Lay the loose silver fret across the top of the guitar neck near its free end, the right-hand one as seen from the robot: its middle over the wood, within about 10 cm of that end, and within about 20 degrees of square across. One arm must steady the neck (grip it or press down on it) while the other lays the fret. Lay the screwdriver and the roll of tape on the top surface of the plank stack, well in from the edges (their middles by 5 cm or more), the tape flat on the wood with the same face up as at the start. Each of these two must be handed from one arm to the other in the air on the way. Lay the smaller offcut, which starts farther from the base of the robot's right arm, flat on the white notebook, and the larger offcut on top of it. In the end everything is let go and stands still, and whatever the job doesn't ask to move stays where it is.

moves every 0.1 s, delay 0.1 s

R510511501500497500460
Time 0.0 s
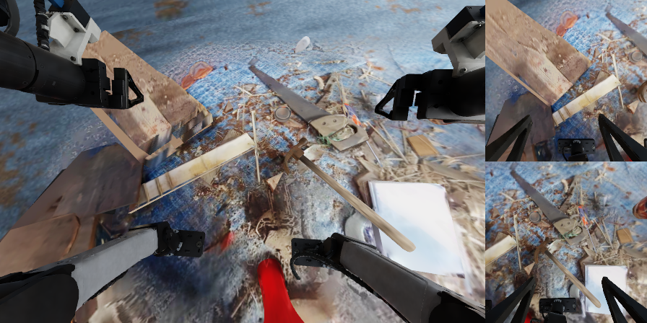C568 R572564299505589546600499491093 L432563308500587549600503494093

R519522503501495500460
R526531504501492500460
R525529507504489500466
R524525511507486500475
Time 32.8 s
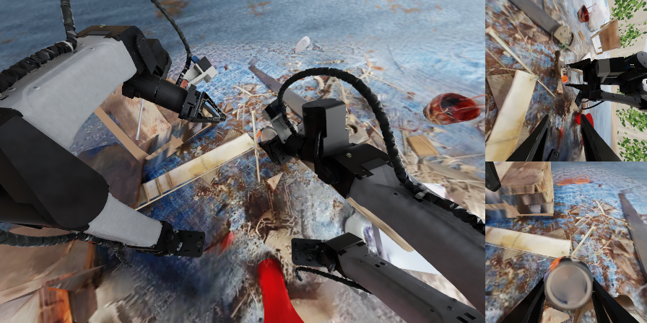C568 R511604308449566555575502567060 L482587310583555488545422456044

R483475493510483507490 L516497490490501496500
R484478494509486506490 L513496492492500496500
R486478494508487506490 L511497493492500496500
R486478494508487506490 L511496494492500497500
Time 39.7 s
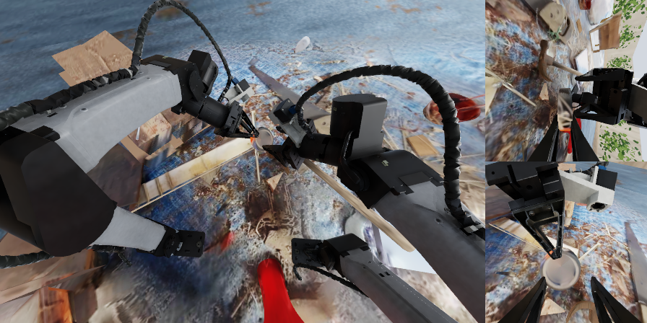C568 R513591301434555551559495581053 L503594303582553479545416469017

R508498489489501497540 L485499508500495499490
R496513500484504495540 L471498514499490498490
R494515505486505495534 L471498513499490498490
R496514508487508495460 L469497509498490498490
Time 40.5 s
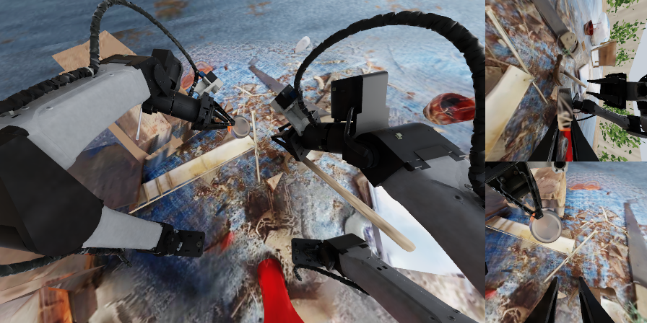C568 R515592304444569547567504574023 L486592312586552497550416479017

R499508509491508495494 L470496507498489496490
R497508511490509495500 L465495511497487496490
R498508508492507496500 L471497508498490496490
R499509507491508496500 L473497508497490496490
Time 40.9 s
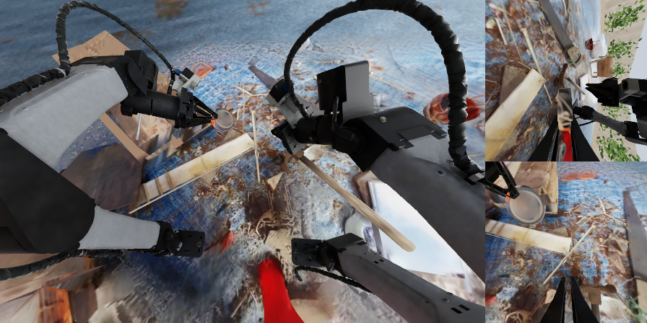C568 R515595308451574545572506569010 L474592316586550509551415487017

R499509508491508495500 L471496509498490496490
R497509510490509495500 L465495513497487496490
R498508507491507495500 L471496512498489497490
R499508506491508495500 L472495513498490496490
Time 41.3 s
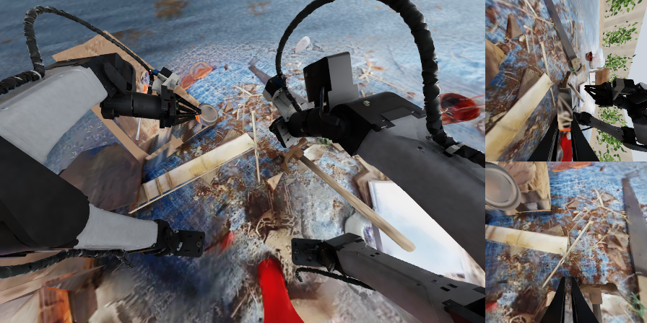C568 R514598313458580543578508562010 L461591320584549522551414496017

R499509507490508495500 L470495515498489496490
R498510509490508495500 L463495519497486495490
R498510506491507495500 L470498516497488495490
R499510505490507495500 L471498517496488495490
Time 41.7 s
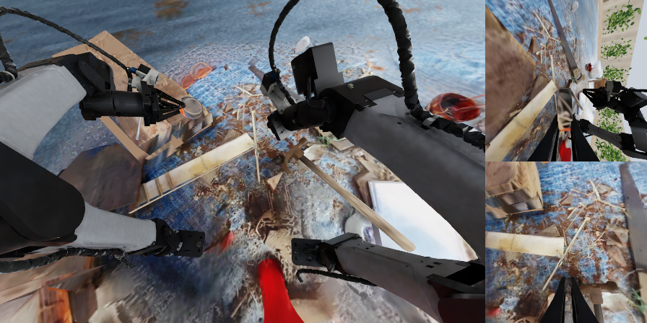C568 R513600317464585539583509555010 L450589324582548533550413503017

R498510505490508495500 L469498519497488495490
R498510508489509494500 L461496523497485495490
R499510504490507495500 L468498519498488496490
R499511503490507494500 L469498519498488496490
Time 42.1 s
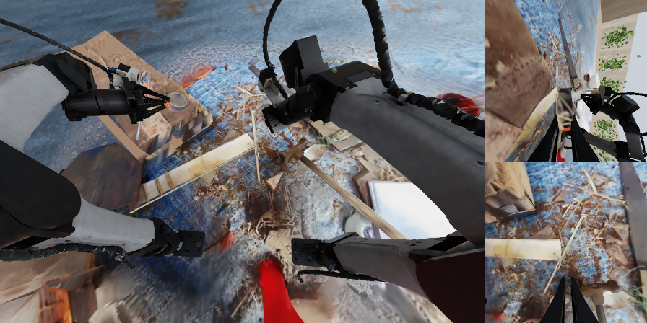C568 R512602321471589535587510548010 L439588329577547543547412511017

R499511503490507494500 L467498520498487495490
R498512506489508494500 L460498523498485495490
R499511503490507495500 L467499520498488496490
R500511502489507494500 L467498521499488496490
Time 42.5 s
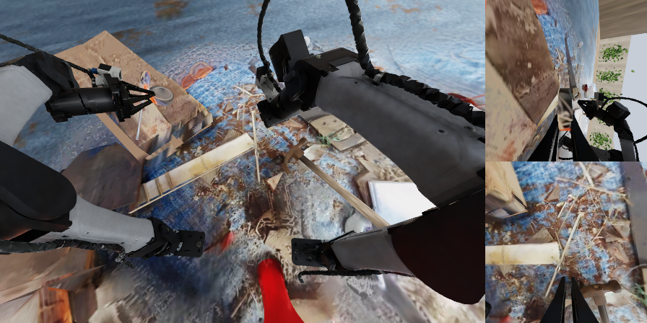C568 R511604325475592531590510542010 L430587333572546551543412518017

R500511502489507494500 L465498521499487496490
R498512505488508493500 L458498524499485496490
R499512500489507494500 L464499521499487496490
R500513499488507494500 L464499522499487496490
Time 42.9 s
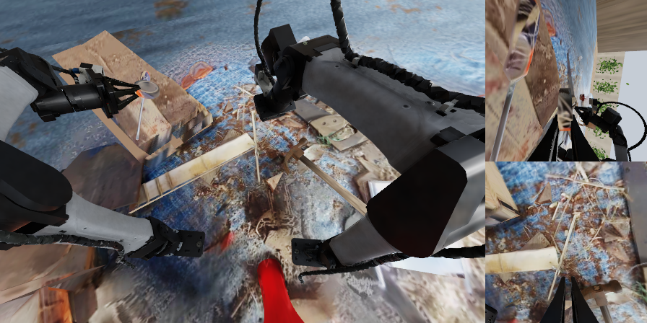C568 R510606329481595526593510534010 L419586337566545561538411524017

R500512499488507493500 L463499522498486496490
R499513503487508493500 L456499524498484497490
R500513499488506493500 L462500521498487498490
R501515496487507493500 L460502522498486499490
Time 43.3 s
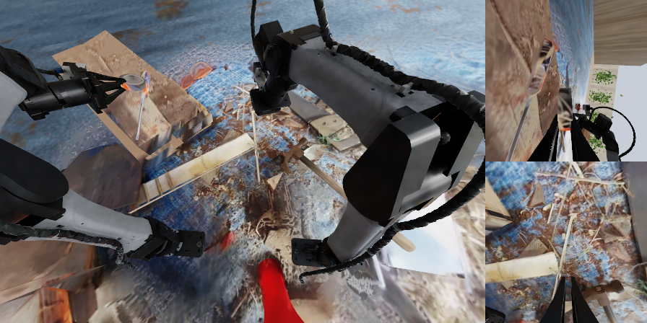C568 R509609334486597519596508526010 L408584343558543569530410530017

R502515496487507493500 L458502523498485498490
R500516500487508492500 L452503524498483498490
R501516497488506493500 L458503521498485499490
R502519495487506492500 L460512521498485500490
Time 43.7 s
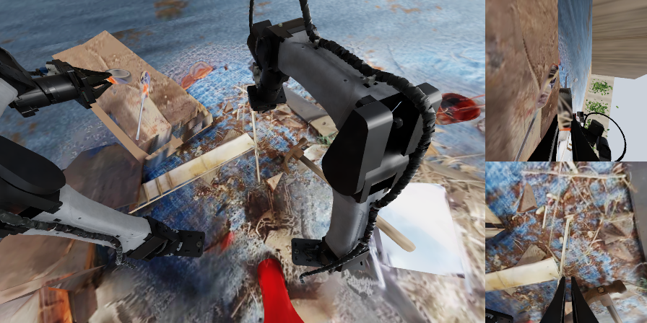C568 R508612338491599513598507518010 L397583347549542576523409535017

R502520493487506493500 L462519521498486500490
R501520495488506493500 L462523520498486500490
R502520493489505493500 L464524518498488500490
R503519490490503494500 L474524513499491501490
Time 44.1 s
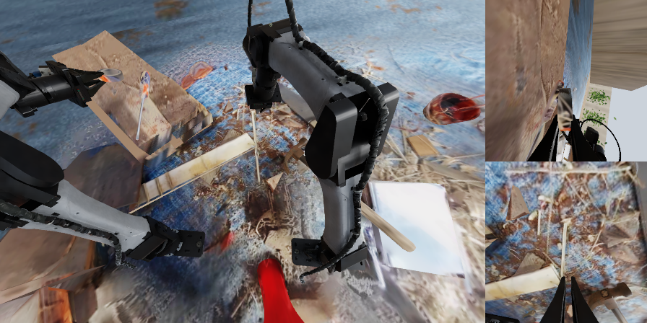C568 R508616341494599508599505512010 L389587351542543580518410539017

R503518488492502495500 L482523510500494501490
R502516489493501496500 L488523508500496501490
R502516490494501496500 L490524506499496501490
R502519489494500496500 L491525506499497501490
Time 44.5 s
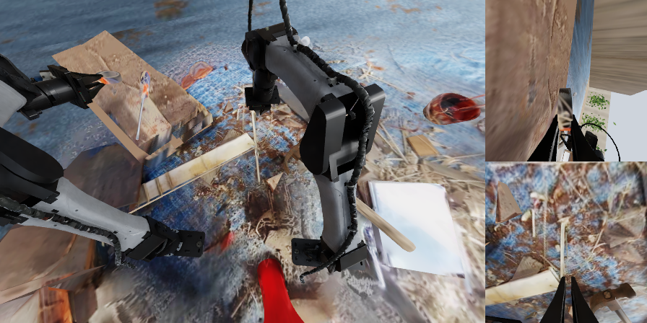C568 R508619341496600505600504509010 L386590353539543582517410539017

R502520489494500495500 L491524505499497501490
R502520489494500495500 L492524505499497501490
R502518491494500496500 L492524504499497500490
R502518491494499496500 L492523504498497500490
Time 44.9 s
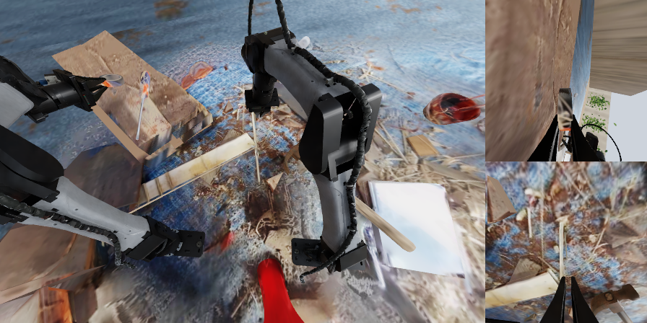C568 R508622340497600504600503508010 L386593353538543582517409539017

R502517490494499496500 L492519504498497500490
R502514490494499496500 L493516504
R502512490495499497500 L493515503
R502511490495499496500 L493515503
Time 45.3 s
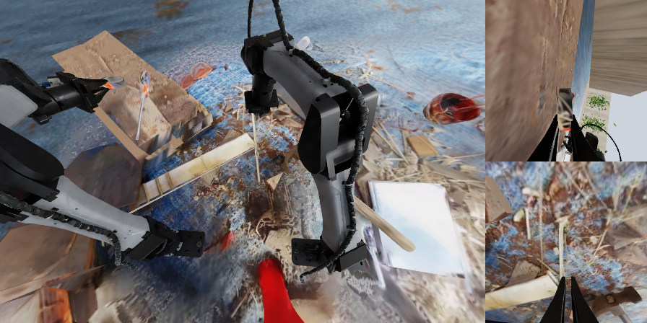C568 R508623340497600503600503508010 L385595353538542582517409539017

R502511490495499496500 L493515503
R502509491495499497500 L494514502
R502507492496500498500 L496509501
R503504494497500498500 L498503501
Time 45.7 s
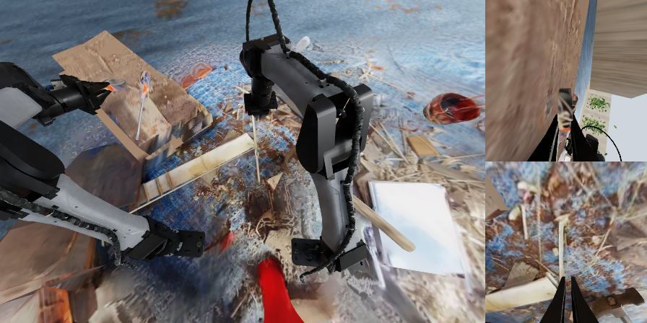C568 R508625340499600501600501509010 L384598354537544582516410541017

R502501496 L499502501
R501499498
hold
L501502499
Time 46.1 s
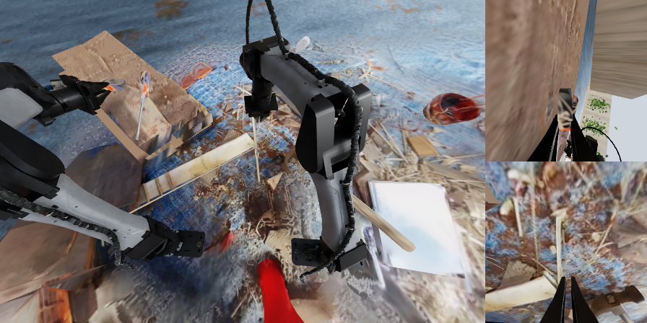C568 R508626338500600499600500509010 L383598354536544582516410541017

L501502499
L501502500
L501502499
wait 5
R499499501
hold
hold
hold
hold
L500501499500501500514
L500501499500501500511
L500501498500501500510
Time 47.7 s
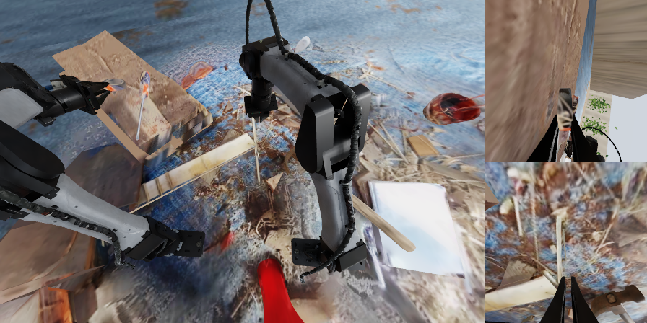C568 R508626338500600499600500509010 L384599354536544582516410541023

L499496499
L498492500503500502512
L498492500502500502512
L494494490501499502507
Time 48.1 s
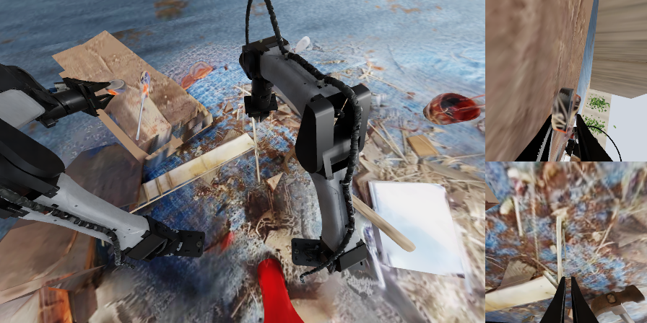C568 R508626338500600499600500509010 L384600354538543582515410541036

L490496481
L486491474
L485485470
L488473471
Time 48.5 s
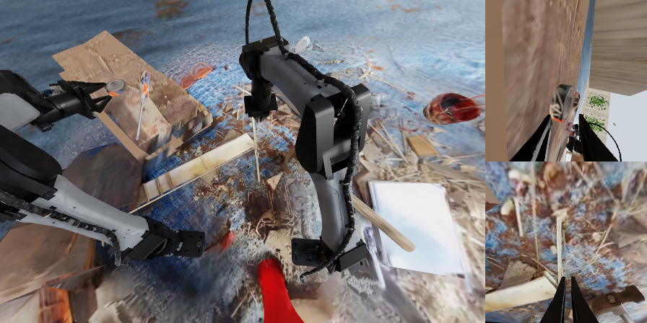C568 R508626338500600499600500509010 L382599350538542582516409539039

L494460474499500503500
L497449477500501504500
L510448475502506512500
L523452471503510518500
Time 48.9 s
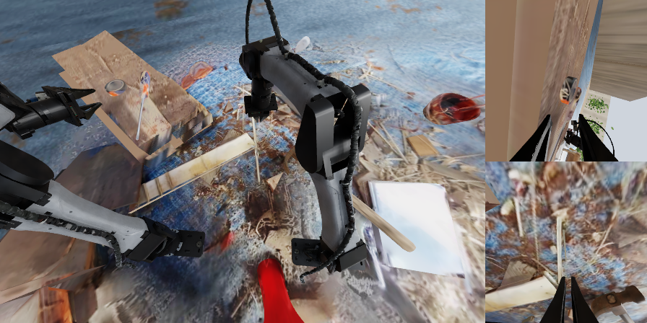C568 R508626338500600499600500509010 L378595341537547580514412545039

L525462475503510518500
L529474474502511520500
L533487473501512521500
L528491478500510517500
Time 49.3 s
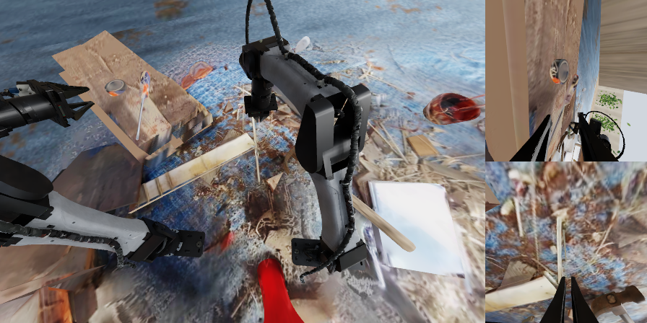C568 R508626338500600499600500509010 L386589332537554576531416544039

L528488478501511520460
L531487478502513523460
L528488481502511519483
L529487480502512521500
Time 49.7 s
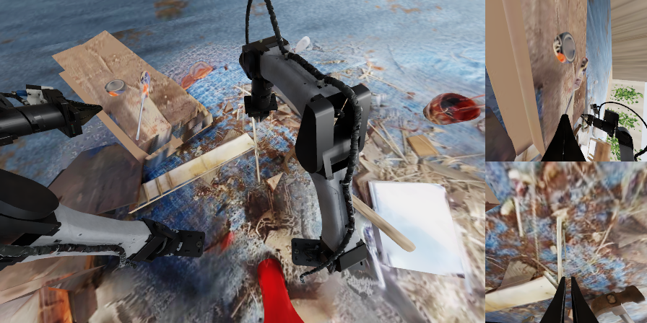C568 R508626338500600499600500509010 L393591325537561571546422543000

L528489479502512522500
L525490482502510519500
L527489480502511520500
L527490479502512522500
